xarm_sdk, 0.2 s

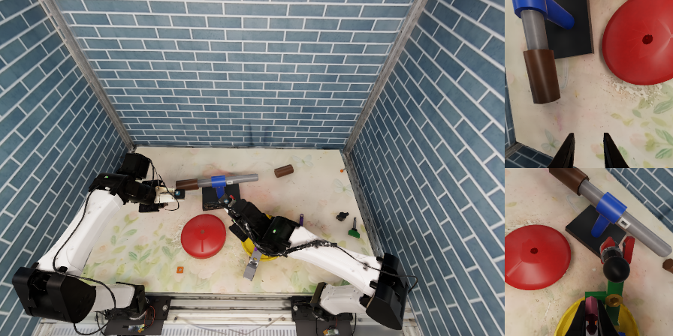R 240 -24 209, 63 38 -68, 69 -67 27, 10. L 299 236 204, 35 -22 -91, -93 -5 -35, 26. Camera -108 -59 899, 63 -1 -78, 0 -100 2
right.set_servo_cartesian([240.3, -24.0, 208.6, 158.4, -43.2, 61.0])
right.set_gripper_position(91)
left.set_servo_cartesian([298.9, 236.0, 203.9, -158.8, -12.6, -92.0])
left.set_gripper_position(243)

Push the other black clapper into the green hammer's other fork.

right.set_servo_cartesian([239.7, -32.8, 192.2, 172.8, -36.3, 41.7])
right.set_gripper_position(0)
left.set_servo_cartesian([298.9, 235.6, 203.9, -158.8, -12.7, -92.0])
left.set_gripper_position(251)
